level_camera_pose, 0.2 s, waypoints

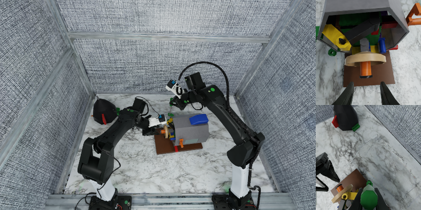R 94 620 524, -57 72 38, 56 0 83, 18. L 19 747 426, 70 71 8, 7 4 -100, 41. Camera 900, 2 78 63, 100 -3 0
R523655381443572538556500583018 L505687356570571508507504400041

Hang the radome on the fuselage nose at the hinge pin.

R523652381442571540557500582012 L505687356570571508507503400041
